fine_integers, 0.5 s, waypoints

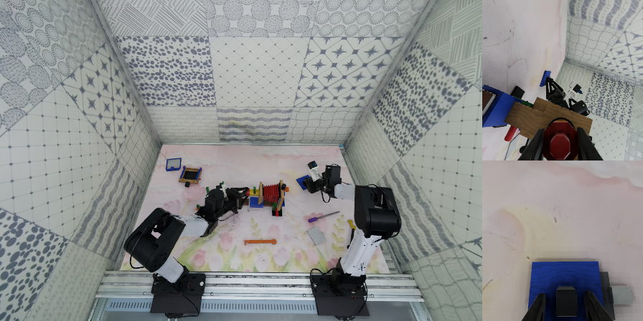R 465 -283 28, 64 29 -71, 41 -91 -1, 37. L 335 48 135, 64 -72 -25, 37 1 93, 32. Camera -95 65 906, 62 1 -78, 1 -100 0
46510,-28282,2846,-27019,-5688,-11118,3700,33457,4773,13496,16055,8894,3132,3199

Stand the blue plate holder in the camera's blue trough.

46960,-28274,2782,-27098,-5555,-11257,3241,33457,4783,13510,16054,8879,3117,0
